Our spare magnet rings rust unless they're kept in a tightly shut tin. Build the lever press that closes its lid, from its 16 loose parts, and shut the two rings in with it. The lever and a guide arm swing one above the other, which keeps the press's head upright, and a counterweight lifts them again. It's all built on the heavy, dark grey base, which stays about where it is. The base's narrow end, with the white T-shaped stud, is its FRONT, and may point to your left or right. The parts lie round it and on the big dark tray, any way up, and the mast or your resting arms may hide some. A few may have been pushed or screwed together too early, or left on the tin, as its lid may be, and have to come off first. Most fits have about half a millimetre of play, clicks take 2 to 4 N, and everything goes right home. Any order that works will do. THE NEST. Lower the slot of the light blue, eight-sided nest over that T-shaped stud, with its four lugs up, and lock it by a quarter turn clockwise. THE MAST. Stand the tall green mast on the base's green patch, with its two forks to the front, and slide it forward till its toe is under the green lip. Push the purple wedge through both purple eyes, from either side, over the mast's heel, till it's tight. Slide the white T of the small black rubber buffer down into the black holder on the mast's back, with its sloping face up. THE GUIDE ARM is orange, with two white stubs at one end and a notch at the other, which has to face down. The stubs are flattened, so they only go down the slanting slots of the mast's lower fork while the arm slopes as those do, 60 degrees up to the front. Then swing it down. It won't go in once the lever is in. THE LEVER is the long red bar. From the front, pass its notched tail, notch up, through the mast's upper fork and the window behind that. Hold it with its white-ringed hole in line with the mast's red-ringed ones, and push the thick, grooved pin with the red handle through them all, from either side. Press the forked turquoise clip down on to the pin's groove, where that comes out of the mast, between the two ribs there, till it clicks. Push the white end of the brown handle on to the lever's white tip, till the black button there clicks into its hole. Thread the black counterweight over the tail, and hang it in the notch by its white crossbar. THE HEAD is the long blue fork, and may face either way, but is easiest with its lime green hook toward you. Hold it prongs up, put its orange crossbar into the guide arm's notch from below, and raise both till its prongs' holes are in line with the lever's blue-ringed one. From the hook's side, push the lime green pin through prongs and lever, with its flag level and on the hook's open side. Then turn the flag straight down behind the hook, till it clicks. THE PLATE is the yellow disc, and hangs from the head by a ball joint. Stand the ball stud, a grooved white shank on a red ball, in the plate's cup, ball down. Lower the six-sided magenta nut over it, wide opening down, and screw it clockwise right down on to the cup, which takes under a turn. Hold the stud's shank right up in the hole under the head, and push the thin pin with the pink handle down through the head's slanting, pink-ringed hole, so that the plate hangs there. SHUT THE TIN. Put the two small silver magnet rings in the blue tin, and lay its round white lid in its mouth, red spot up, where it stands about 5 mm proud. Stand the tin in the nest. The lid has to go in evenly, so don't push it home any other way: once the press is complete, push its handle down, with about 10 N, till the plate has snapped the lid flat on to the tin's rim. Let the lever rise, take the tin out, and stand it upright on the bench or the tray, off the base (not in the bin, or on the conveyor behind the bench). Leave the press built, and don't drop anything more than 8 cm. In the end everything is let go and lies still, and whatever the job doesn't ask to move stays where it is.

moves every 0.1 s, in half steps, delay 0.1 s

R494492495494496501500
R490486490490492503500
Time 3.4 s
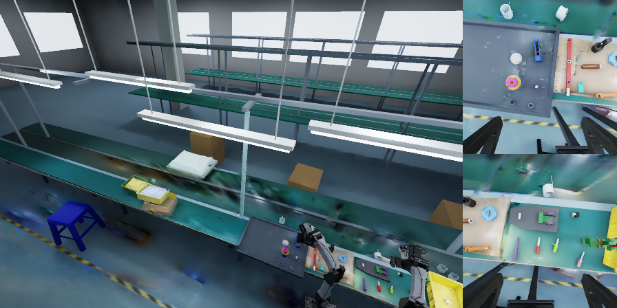C532 R782855457516587546595499469092 L636854505515586548595502469092

R485500507483480503500
R482520521479468502500
R475542541476456502500
R474548553478450499500
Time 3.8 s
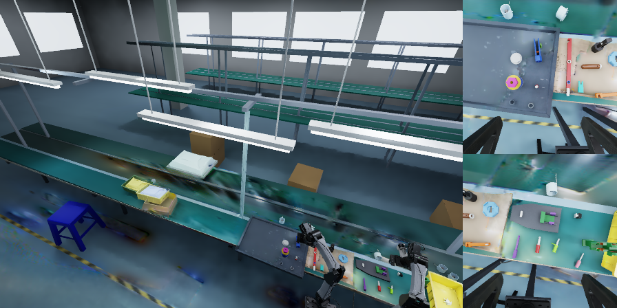C532 R781856460512590542597498477092 L636854505515586548595502469092

R469542562482448497500
R467534568488446496500
R476516552495460496500
R478516553496462495500
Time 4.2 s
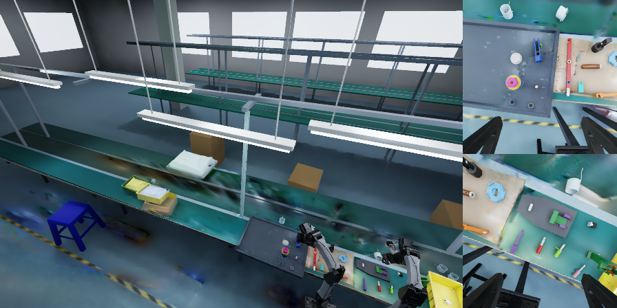C532 R777865470503595532600497501092 L636854505515586548595502469092

R474518563499460494500
R476514557501464496500
R475524561499462494500
R472526564498460493500
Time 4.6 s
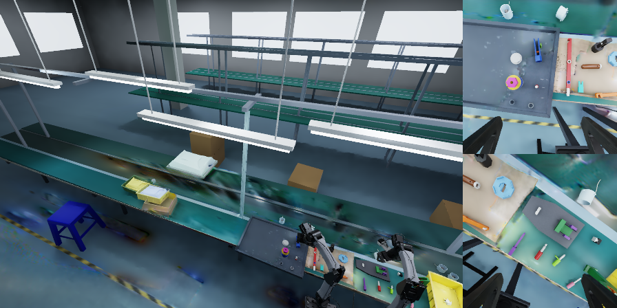C532 R774870477499596528598496519092 L636854505515586548595502469092

R473518560500464493500
R469524562499464492500
R468528561499462492500
R473524557499466492500
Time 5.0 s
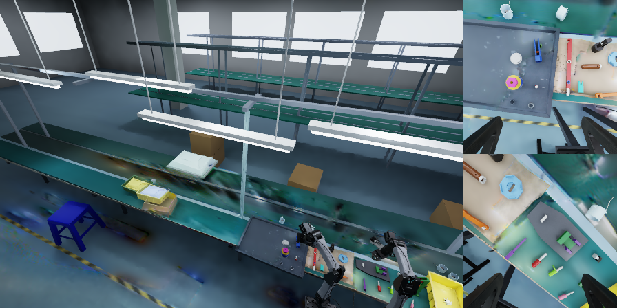C532 R769875486496597525593495536092 L636854505515586548595502469092

R470532557496464492500
R467538558494462491500
R468534553497466490500
R463540550494464491500
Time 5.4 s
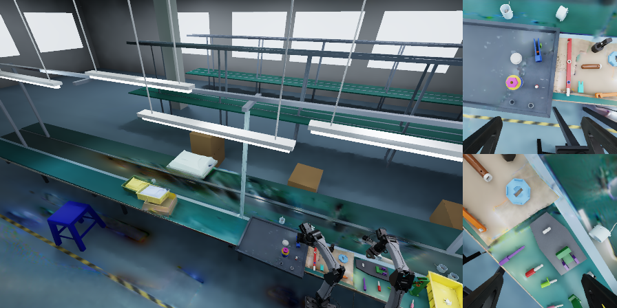C532 R763881494494598521585494552092 L636854505515586548595502469092

R460544550496464489500
R464540548496466489500
R460548545493464490500
R460552545493464490500
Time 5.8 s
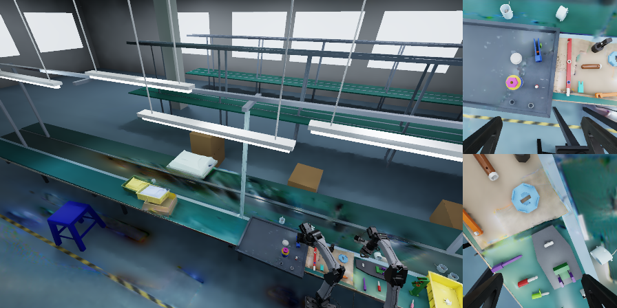C532 R757889502495598517575493566092 L636854505515586548595502469092

R459552542493466490500
R457558535493466490500
R455562534493464490500
R455562534493464490500
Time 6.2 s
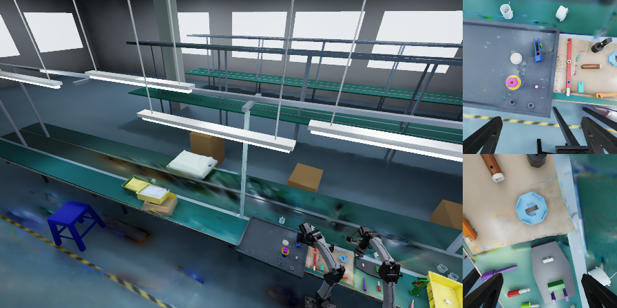C532 R749898508496599512563494577092 L636854505515586548595502469092

R455566534491466488500
R457568528491468488500
R464560518492472491500
R473552513492476491500
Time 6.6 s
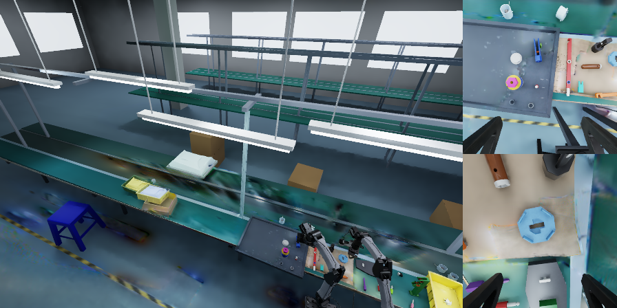C532 R741908512498600507549495587092 L636854505515586548595502469092

R479542512495480494500
R483538510495484494500
R488528506496488495500
R490526503496488495500
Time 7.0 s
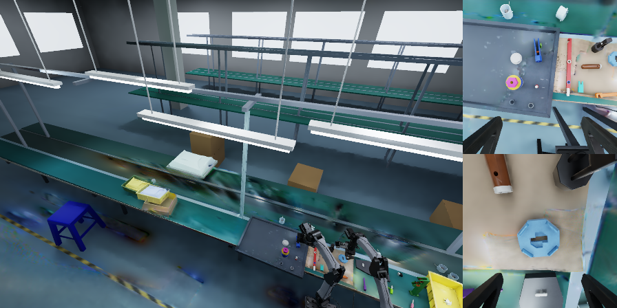C532 R738914514500600505542495591092 L636854505515586548595502469092

R490524503495490496500
R492528501494490495500
R491532498494490495500
R492530497494492495500
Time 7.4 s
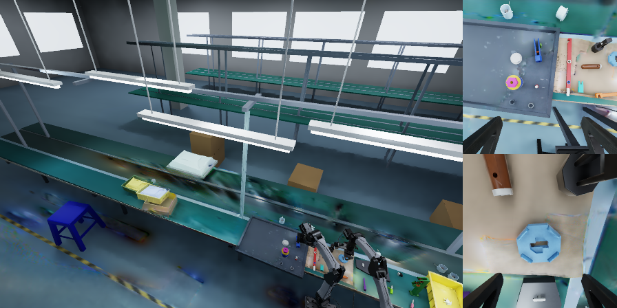C532 R737917515501600504539496592092 L636854505515586548595502469092

R492528494495492496500
R494530491492492497500
R497530488490494497500
R497524488491494496500
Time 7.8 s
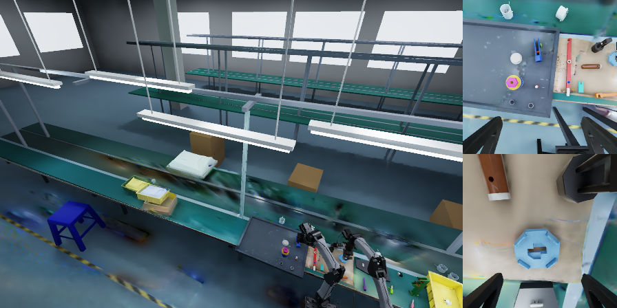C532 R736918516501600506537494593092 L636854505515586548595502469092

R497524488490496497500
R498522489492496497500
R498522489492496497500
R498520489492496497500
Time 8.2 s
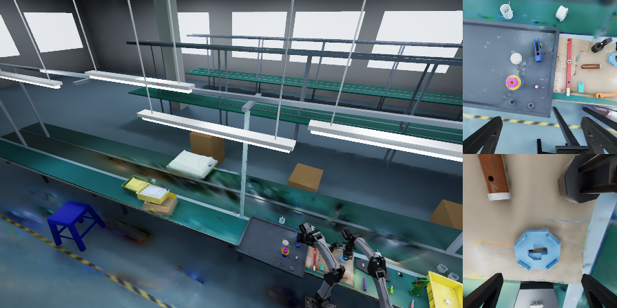C532 R736919516501600505537495593092 L636854505515586548595502469092

R498520486491496498500
R498516489491496498500
R502510491494498498500
R502502491
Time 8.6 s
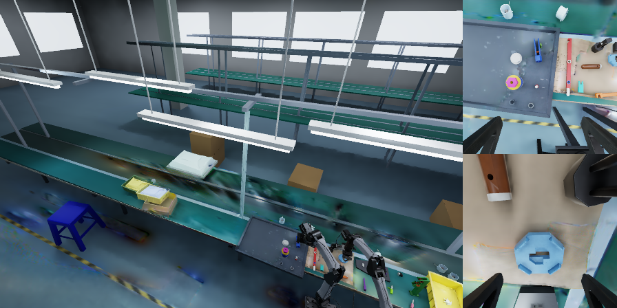C532 R735922515502600503535496593092 L636854505515586548595502469092

R502494494
R500492493
R500492493
R500494493
R501494496
R500494497
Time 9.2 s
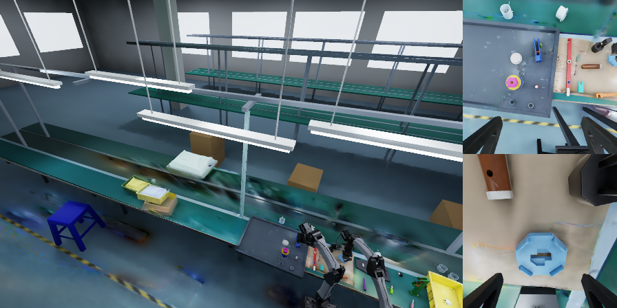C532 R736922515503600502535497594092 L636854505515586548595502469092

R501494498
R500494500
R500494503
R500494503
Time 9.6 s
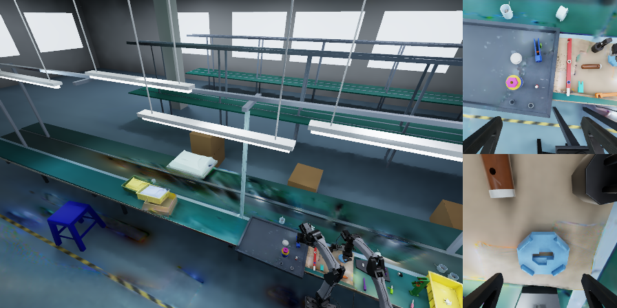C532 R736922514503600501535498594092 L636854505515586548595502469092

R500498503
R501504506
R501508506504502501500
R502512507
R501516508
R501510518509502502500
R502510521510502503500
R502512521510502503500
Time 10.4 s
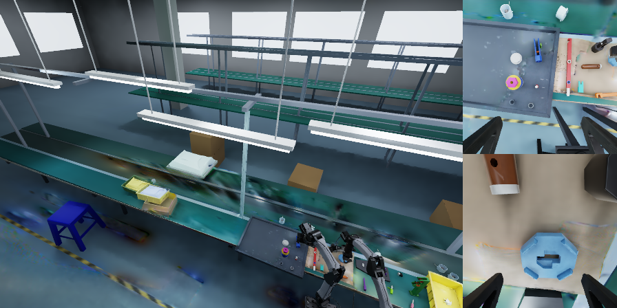C532 R736925513503600498535500594092 L636854505515586548595502469092

R503514520509502502500
R503512522510502503500
R503514522510502503500
R505518521509502502500
